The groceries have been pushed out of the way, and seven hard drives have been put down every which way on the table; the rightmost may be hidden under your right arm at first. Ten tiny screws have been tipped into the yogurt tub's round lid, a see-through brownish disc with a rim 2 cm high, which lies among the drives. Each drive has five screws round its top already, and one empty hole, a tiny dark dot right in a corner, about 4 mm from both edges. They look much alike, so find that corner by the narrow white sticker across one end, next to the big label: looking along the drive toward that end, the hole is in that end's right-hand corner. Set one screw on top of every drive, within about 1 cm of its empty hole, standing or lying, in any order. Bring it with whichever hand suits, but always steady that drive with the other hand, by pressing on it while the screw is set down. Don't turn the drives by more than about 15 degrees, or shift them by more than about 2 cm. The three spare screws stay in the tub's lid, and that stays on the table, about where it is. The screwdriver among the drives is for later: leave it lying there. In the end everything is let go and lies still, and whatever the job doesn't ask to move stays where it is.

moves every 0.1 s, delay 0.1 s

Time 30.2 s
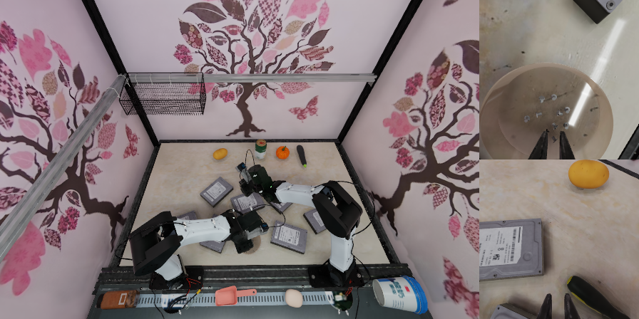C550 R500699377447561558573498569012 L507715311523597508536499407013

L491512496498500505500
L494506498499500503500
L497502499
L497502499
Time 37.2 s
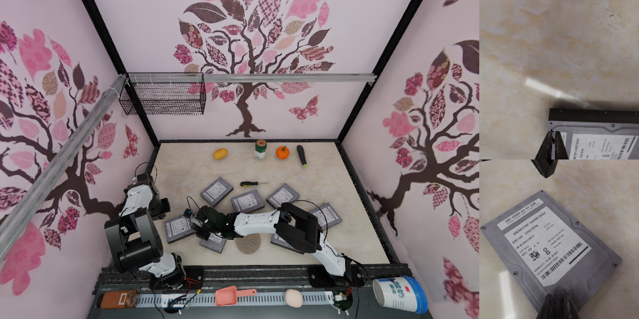C550 R448711327428565524531499595012 L413707335499600503591499542005

R503515498499500497500 L502516492495500499497
R503513498 L502514492495500499497
R503513498 L502513492495500499497
R503513498 L502512491495500500497
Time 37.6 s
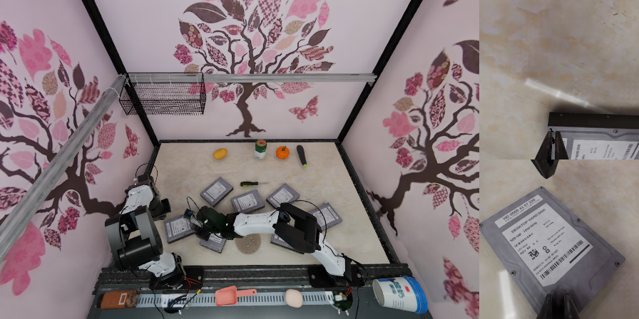C550 R448712327428565524531499595012 L413709335499600503591499542005

R503513498 L502512491495500499497
R503513498 L503512491495500499497
R503512498 L502510492496500499497
R503512498 L502505495
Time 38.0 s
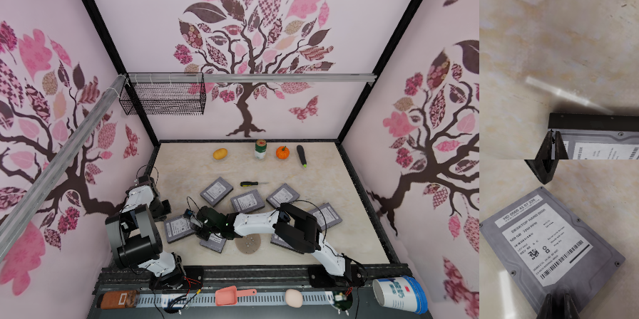C550 R448712327428565524531499595012 L413711334500600500591500542005

R503512498 L500502498
R503512498
R503512498
R503512498 L500499500
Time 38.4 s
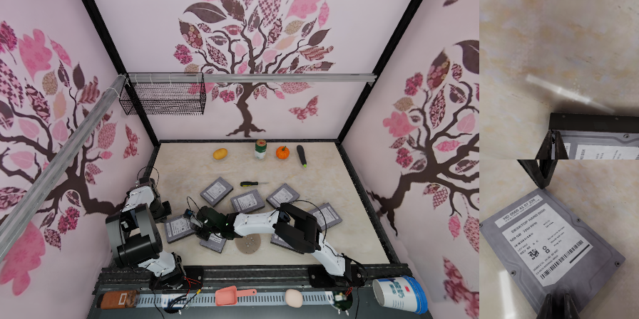C550 R448712327428565524531499595012 L413712333500600499591500542005

R503512498 L501498500
R503512498 L498498499499500502497
R503512498 L496498498499500503497
R503512498 L496499498499500503497
R503512499 L497500498
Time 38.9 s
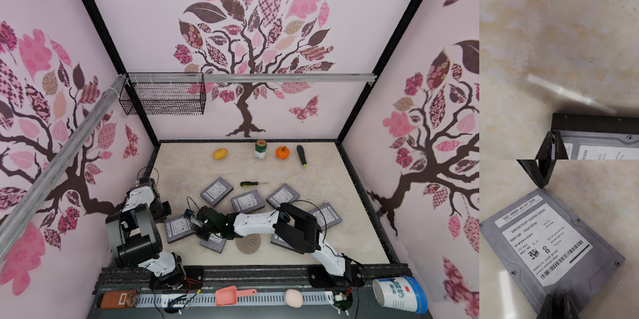C550 R448712327428565524531499595012 L413712333498600499590502542005

R503512498
R503512498
R503512498
R503512498
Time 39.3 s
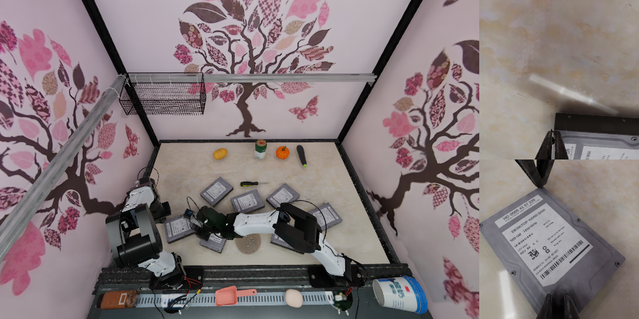C550 R448712327428565524531499595012 L412712332497600498590503543005

R503512498
R503512498
R503512498
R503512498
R503512498 L500498500
R503512498 L500497500
R503512498 L503497502501500499497
R503512498 L505497503502500497497
R503512498 L505498503501500497497
R503512498 L504499503
R503512498 L503499502
R503512498 L503499502
R503512498 L503499502
R503512498 L504499502
R503512498 L504499502
R503512498 L503499502
R503512498 L502499502
R503512498
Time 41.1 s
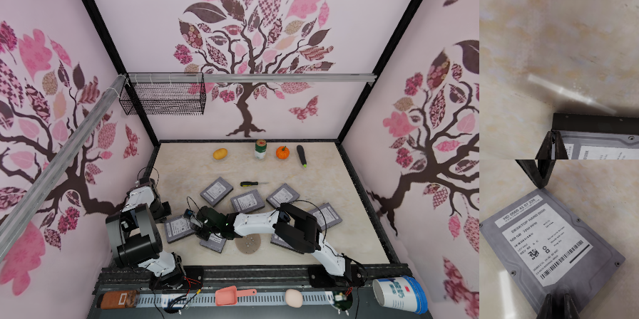C550 R448712327428565524531499595012 L413712332499600498590502543005

R503512498
R503512498
R503512498
R503512498
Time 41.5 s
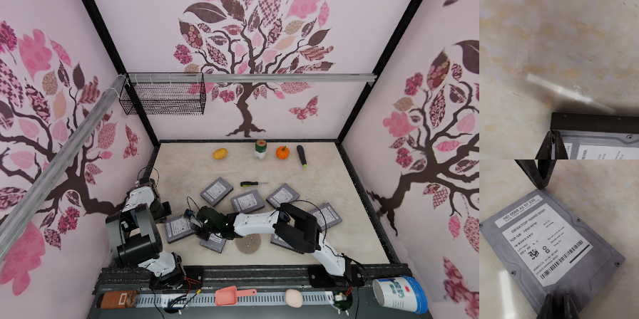C550 R448712327428565524531499595012 L413712332499600498590501543005

R503512498
R503512498
R503512498
R503512498
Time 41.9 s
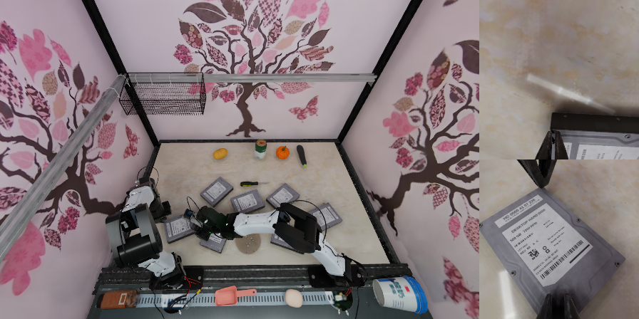C550 R448712327428565524531499595012 L413712333499600499590501543005

R503512498
R503512498 L501501500
R503512498 L502502500
R503512498 L501502500
R503512498 L500503499
R503512498 L500504499
R503512498 L500504499
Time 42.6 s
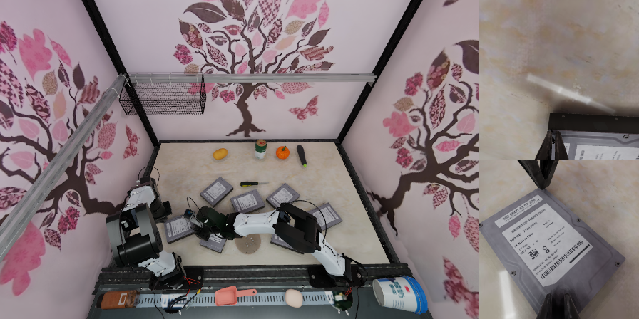C550 R448712327428565524531499595012 L414712333499600498591501542005

R503512498 L500504499
R503512498 L500503499
R503512498 L500503499
R503512498 L500503498
R503512499 L500503498
R503512498 L501503497
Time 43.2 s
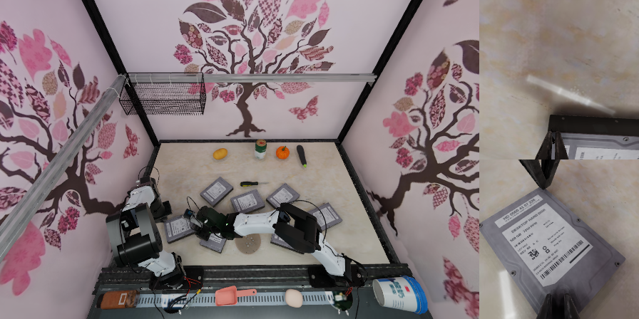C550 R448712327428565524531499595012 L414712333499600499590501543005

R503512498 L500502498
R503512498
R503512498
R503512498 L500501499500500500514
R503512498 L500501499500500500509
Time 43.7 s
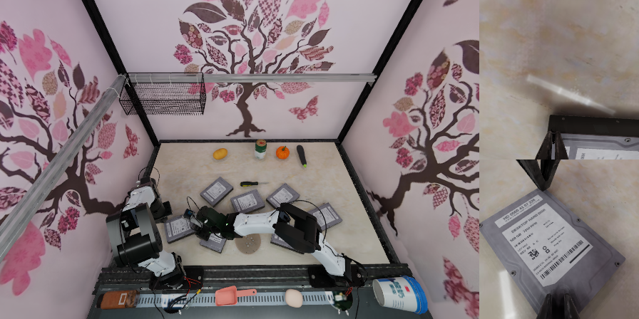C550 R448712327428565524531499595012 L414713333499600499590501543005

R503512498 L500501499500500500506
R503512498 L504501500
R503512498 L503501500
R503512498 L503501500
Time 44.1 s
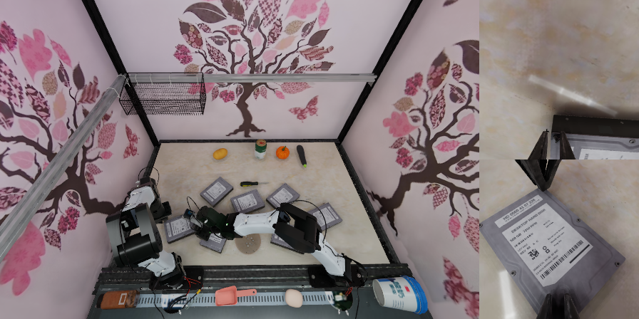C550 R448712327428565524531499595012 L413713333498600498590503543013

R503512498 L503501500
R503512498 L503501500
R503512498 L503501500
R503512498 L503501500
R503512498 L503501500
R498499500500500500500 L503501500
R494486502501500503500 L503501500
R490465504502500507500 L503501500
R489444506504500511500 L503501500
R498433516505500512500 L500491507503501500500
R508424525506501512500 L497481515506501501500
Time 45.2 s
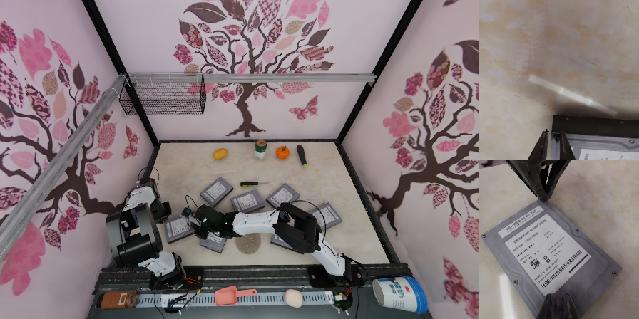C550 R446709327426563525531499595012 L413713333498600498590503543013

R524428543506501509500 L498463522510504502500
R539439560506503506500 L499446528514507504500
R552464569504504500500 L519442522515521504500
R560486569502503494500 L539448511513533504500
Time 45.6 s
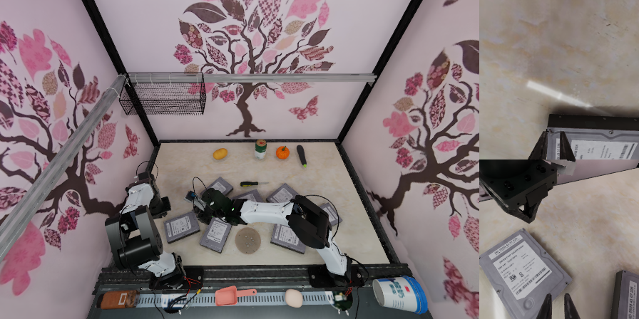C550 R452692342423556531535496594012 L413705338496600507592501540013

R562499563499502491500 L566467499509552503500
R561500558498501491500 L580481494507565502500
R561498556497500493500 L587493488507574502500
R559496556497500494500 L588497486508578502500
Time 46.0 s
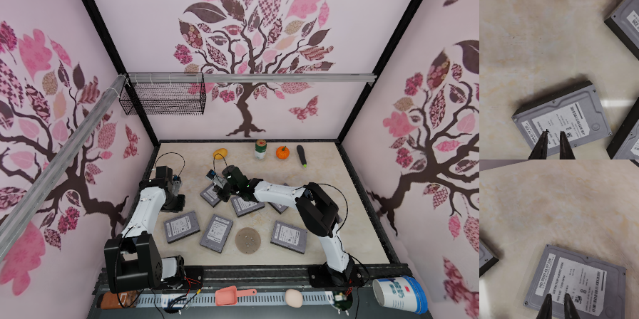C550 R472696367432563536542494590012 L435695339502598518599501487013

R557497554497500495500 L588496486511579501500
R555505551495500494500 L589494489513579500500
R546514538494499494500 L591494488515578498500
R537516528493499495500 L594495486515577496500
